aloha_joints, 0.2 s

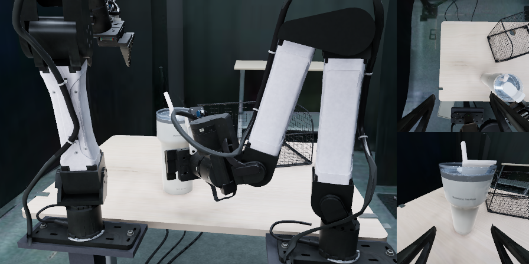R joints 80 91 15 59 50 12, 181 62 119, 86 48 -19, 49 -87 2, 92. L joints 12 77 99 -85 6 10, 272 270 325, 48 0 -87, 1 -100 0, 92. Camera -546 -61 400, 95 13 -29, 13 -99 0
[0.211, 1.338, 1.730, -1.477, 0.109, 0.179, 1.00, 1.395, 1.587, 0.261, 1.030, 0.874, 0.212, 1.00]

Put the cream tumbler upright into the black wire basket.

[0.211, 1.338, 1.730, -1.477, 0.109, 0.179, 1.00, 1.390, 1.592, 0.271, 1.038, 0.876, 0.203, 1.00]
